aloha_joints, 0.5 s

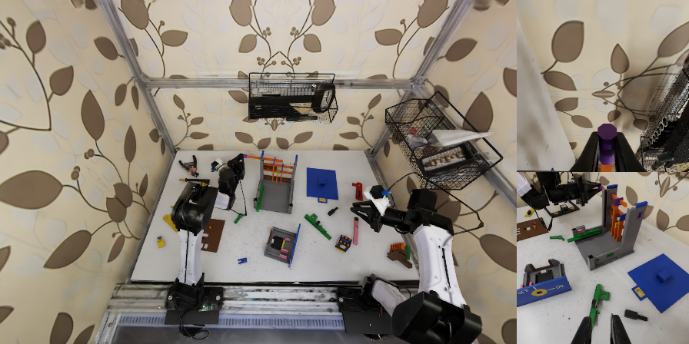R joints -25 59 52 -58 -61 -62, 245 -257 238, 56 71 -44, 78 -62 -1, 15. L joints -16 122 59 65 -2 -90, 549 162 164, 97 -23 2, -2 2 100, 15. Camera -127 70 889, 63 1 -78, 1 -100 -1
[-0.280, 2.129, 1.026, 1.131, -0.041, -1.576, 0.16, -0.436, 1.035, 0.903, -1.011, -1.069, -1.085, 0.16]

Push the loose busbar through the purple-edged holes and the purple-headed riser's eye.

[-0.332, 2.108, 1.034, 1.083, -0.105, -1.563, 0.00, -0.436, 1.035, 0.903, -1.011, -1.069, -1.085, 0.16]
